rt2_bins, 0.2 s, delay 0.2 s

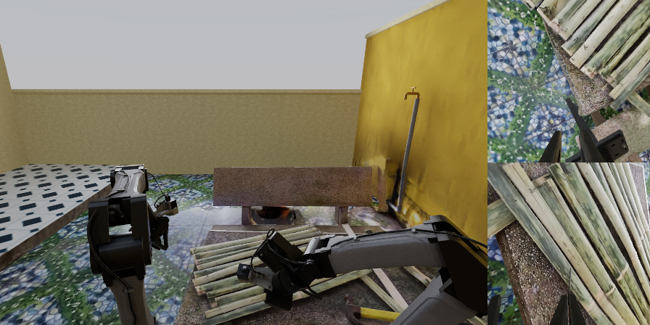R 181 -19 116, 56 30 -77, 83 -21 52, 3. L 258 299 198, 22 -28 -94, -39 -90 18, 20. Camera -400 26 655, 96 4 -29, 4 -100 0

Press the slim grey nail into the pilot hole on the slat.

0 126 138 128 105 126 148 253 122 126 118 124 133 119 200
